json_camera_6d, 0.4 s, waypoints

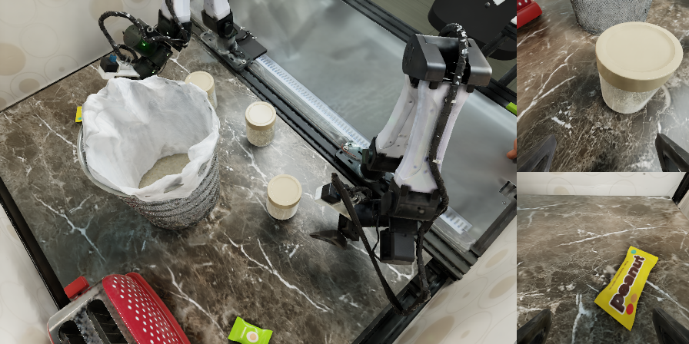R -383 -203 919, -70 69 21, -61 -72 33, 94. L 138 100 760, -80 11 58, 23 -85 48, 94. Camera 792, 0 -45 -89
{"right": {"position": [-0.383, -0.203, 0.919], "rotation": [-0.377, -0.107, -0.920, -0.611, -0.718, 0.334], "gripper": 0.094}, "left": {"position": [0.138, 0.100, 0.760], "rotation": [-0.548, -0.517, -0.657, 0.229, -0.848, 0.477], "gripper": 0.094}}

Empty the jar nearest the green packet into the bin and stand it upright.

{"right": {"position": [-0.383, -0.203, 0.919], "rotation": [-0.377, -0.107, -0.920, -0.611, -0.718, 0.334], "gripper": 0.094}, "left": {"position": [0.137, 0.075, 0.763], "rotation": [-0.485, -0.524, -0.700, 0.295, -0.852, 0.433], "gripper": 0.094}}
